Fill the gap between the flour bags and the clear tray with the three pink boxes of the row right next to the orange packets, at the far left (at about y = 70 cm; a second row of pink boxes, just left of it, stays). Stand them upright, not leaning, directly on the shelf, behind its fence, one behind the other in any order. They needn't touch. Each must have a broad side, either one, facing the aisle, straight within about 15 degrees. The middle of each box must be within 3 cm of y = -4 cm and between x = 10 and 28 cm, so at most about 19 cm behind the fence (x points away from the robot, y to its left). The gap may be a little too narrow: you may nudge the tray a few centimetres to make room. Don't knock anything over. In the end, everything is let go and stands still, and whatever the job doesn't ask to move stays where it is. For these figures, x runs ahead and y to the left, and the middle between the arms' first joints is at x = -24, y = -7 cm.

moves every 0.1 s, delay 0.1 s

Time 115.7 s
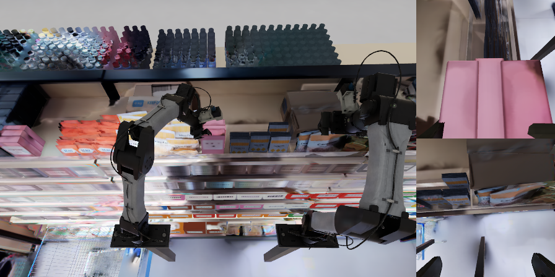C558 R597655361500588547600502497092 L502704390569573501502500400071

L499503501
L499503500
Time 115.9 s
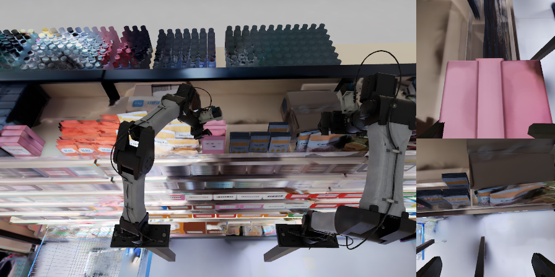C558 R597655361500588547600502497092 L502704389569573501502500400071

L499503500
L500503500
L500502500
L500502501
L500502500
L500502501
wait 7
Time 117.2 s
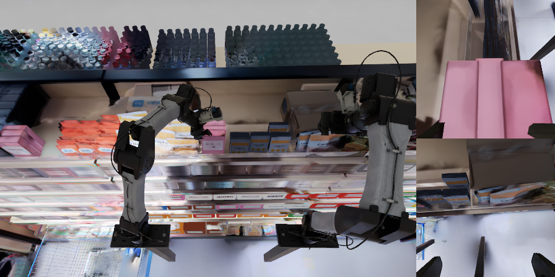C558 R597655361500588547600502497092 L502705389568573501502500400071

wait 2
L500501500
L500503501
L500503500
L500503500
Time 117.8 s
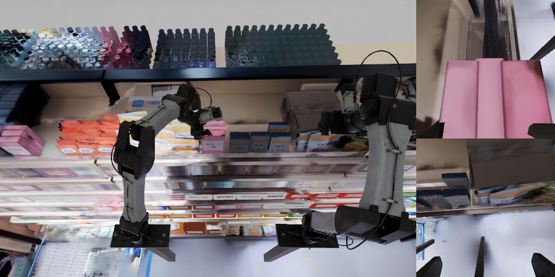C558 R597655361500588547600502497092 L502705390568573501502500400071

L500503500500500500522
L500503500500500500522
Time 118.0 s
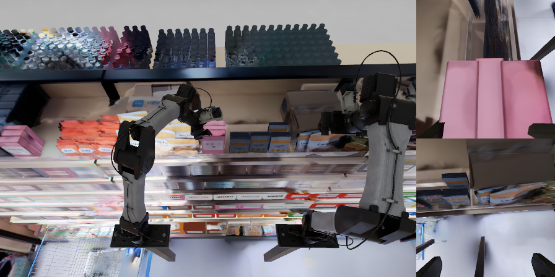C558 R597655361500588547600502497092 L503705390569573501502500400076

L499503499499500500512
L498504498
